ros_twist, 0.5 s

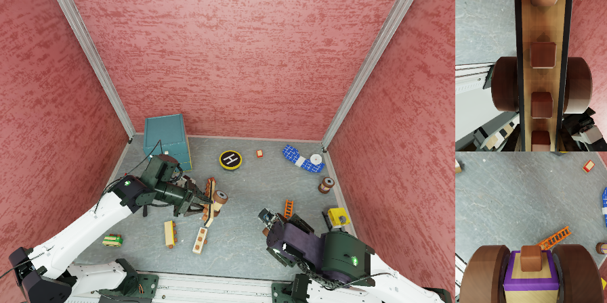R 127 -199 285, 56 15 -82, 70 -62 36, 75. L 197 30 288, -2 -86 -52, 49 -46 74, 31. Camera -78 -48 896, 63 3 -77, 6 -100 1

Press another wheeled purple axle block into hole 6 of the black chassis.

right_twist: {linear: {x: -0.003, y: 0.116, z: 0.018}, angular: {x: -0.04, y: -0.16, z: 0.02}}
right_gripper: {position: 0.034}
left_twist: {linear: {x: 0.000, y: 0.000, z: 0.000}, angular: {x: 0.00, y: 0.00, z: 0.00}}
left_gripper: {position: 0.000}
